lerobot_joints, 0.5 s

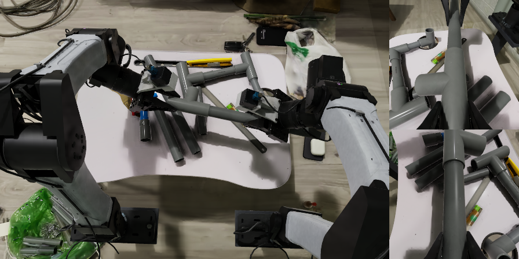R joints -8 84 49 -51 -42 -85, 253 -120 105, 13 65 -74, 98 -20 0, 27. L joints 1 112 72 -70 56 111, 289 63 108, -18 -83 -52, -98 19 3, 33. Camera 53 -5 734, 26 2 -96, 3 -100 -2
{"right_j1.pos": -7.6, "right_j2.pos": 83.9, "right_j3.pos": 48.6, "right_j4.pos": -51.2, "right_j5.pos": -41.7, "right_j6.pos": -85.5, "right_grip.pos": 28, "left_j1.pos": 0.7, "left_j2.pos": 112.2, "left_j3.pos": 72.0, "left_j4.pos": -69.6, "left_j5.pos": 56.2, "left_j6.pos": 111.1, "left_grip.pos": 35}

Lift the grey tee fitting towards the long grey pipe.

{"right_j1.pos": -7.5, "right_j2.pos": 83.5, "right_j3.pos": 49.4, "right_j4.pos": -51.8, "right_j5.pos": -40.8, "right_j6.pos": -85.2, "right_grip.pos": 49, "left_j1.pos": 0.6, "left_j2.pos": 112.2, "left_j3.pos": 72.0, "left_j4.pos": -69.6, "left_j5.pos": 56.5, "left_j6.pos": 111.5, "left_grip.pos": 0}
